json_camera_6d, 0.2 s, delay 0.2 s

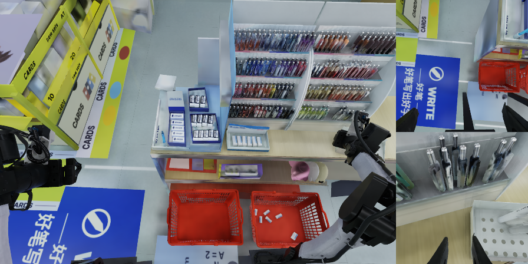R 591 10 884, 29 -33 90, 94 27 -20, 25. L -376 99 592, -2 1 100, 100 -5 2, 92. Camera 871, 0 -50 -87
{"right": {"position": [0.591, 0.010, 0.884], "rotation": [0.174, -0.906, -0.385, 0.942, 0.267, -0.203], "gripper": 0.025}, "left": {"position": [-0.376, 0.099, 0.592], "rotation": [-0.048, -0.999, 0.004, 0.999, -0.048, 0.017], "gripper": 0.092}}

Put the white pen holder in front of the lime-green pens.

{"right": {"position": [0.608, 0.002, 0.884], "rotation": [0.175, -0.903, -0.392, 0.945, 0.265, -0.190], "gripper": 0.025}, "left": {"position": [-0.376, 0.099, 0.592], "rotation": [-0.048, -0.999, 0.004, 0.999, -0.047, 0.016], "gripper": 0.092}}
